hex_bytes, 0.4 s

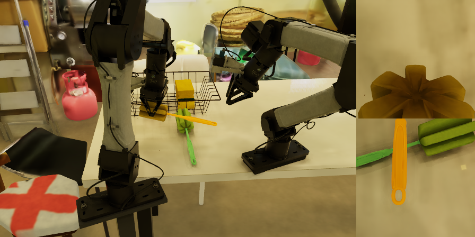R 157 400 762, -53 84 8, 15 0 99, 43. L -77 454 783, -9 100 -1, 18 2 98, 43. Camera 557, 0 53 85, 100 0 0

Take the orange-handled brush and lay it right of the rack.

8068067FB8147E980A8C577983D7E48218047DFA68
